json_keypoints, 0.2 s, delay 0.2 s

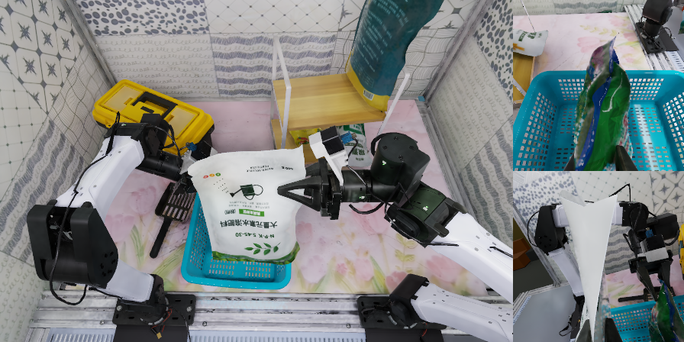R 147 -8 367, 1 100 -6, 95 -3 -31, 12. L 249 143 215, -7 -86 -50, -100 7 0, 27. Camera -127 25 842, 55 3 -84, 2 -100 -3
{"right": {"points": [145.6, -128.0, 374.6, 131.4, -7.8, 372.2, 162.1, -8.7, 362.4]}, "left": {"points": [256.9, 246.4, 275.1, 225.6, 144.6, 215.0, 272.6, 141.2, 214.8]}}

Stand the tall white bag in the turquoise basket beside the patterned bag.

{"right": {"points": [151.3, -101.5, 348.1, 149.5, 18.9, 350.4, 168.9, 17.6, 346.1]}, "left": {"points": [256.8, 246.4, 275.0, 228.3, 144.4, 214.9, 270.0, 141.4, 214.8]}}
